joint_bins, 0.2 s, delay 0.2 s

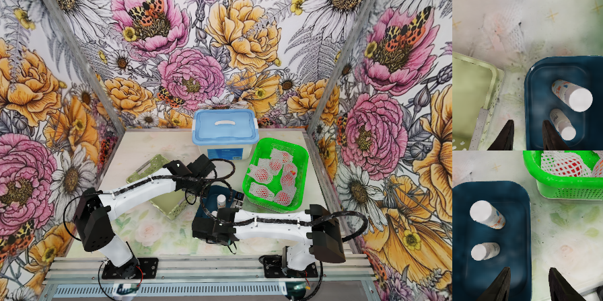R joints 79 86 65 -73 36 100, 142 -90 135, 57 -16 -81, -33 -94 -4, 41. L joints -49 96 79 -55 -8 -29, 262 39 137, 31 -15 -94, -33 -94 4, 31. Camera -142 -55 879, 64 -1 -77, -1 -100 1

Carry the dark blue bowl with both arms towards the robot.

done
